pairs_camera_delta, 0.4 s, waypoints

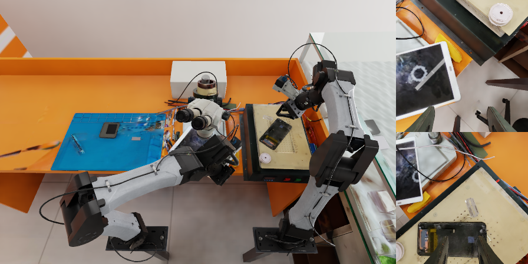R 319 -80 816, -40 23 89, 68 -57 46, 35. L 86 118 741, 44 14 89, 65 63 -43, 61. Camera 841, -1 -57 -82

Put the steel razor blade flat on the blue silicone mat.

R: position x=-17 y=-12 z=+45 rotation rx=+3.7 ry=-11.2 rz=-12.5 grip=-1 | L: position x=+129 y=-45 z=+10 rotation rx=+1.3 ry=+10.7 rz=+10.6 grip=-1
